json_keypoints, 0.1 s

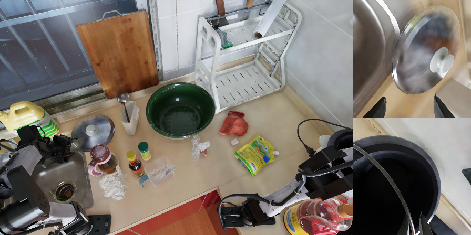R 121 -712 290, 13 -45 -88, -41 -84 36, 11. L 303 384 68, 54 -25 -80, 74 -31 60, 55. Camera -112 -47 875, 55 -2 -83, -5 -100 -1
{"right": {"points": [104.8, -658.2, 396.5, 127.2, -699.1, 284.8, 114.3, -725.2, 296.1]}, "left": {"points": [238.3, 414.3, 163.9, 331.1, 372.5, 90.2, 275.8, 395.4, 45.4]}}

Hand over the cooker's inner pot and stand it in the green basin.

{"right": {"points": [104.8, -658.2, 396.5, 127.0, -699.6, 285.0, 114.5, -724.7, 295.9]}, "left": {"points": [230.5, 417.5, 174.1, 323.5, 377.1, 99.7, 267.5, 400.7, 55.1]}}
